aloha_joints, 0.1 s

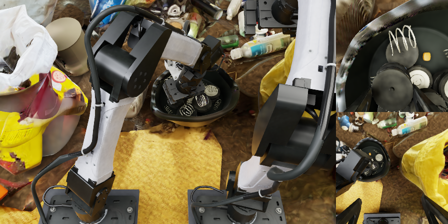R joints -13 77 98 -84 -5 -12, 272 -217 362, 47 -1 -88, 1 -100 1, 92. L joints -38 120 78 -40 -19 -63, 357 -37 58, 33 18 -93, 45 -90 -1, 61. Camera -250 -2 754, 62 0 -79, 0 -100 1
[-0.664, 2.089, 1.361, -0.693, -0.339, -1.094, 0.66, -0.227, 1.347, 1.717, -1.474, -0.093, -0.217, 1.00]

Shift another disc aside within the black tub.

[-0.666, 2.093, 1.369, -0.690, -0.363, -1.103, 0.60, -0.227, 1.347, 1.717, -1.474, -0.093, -0.217, 1.00]
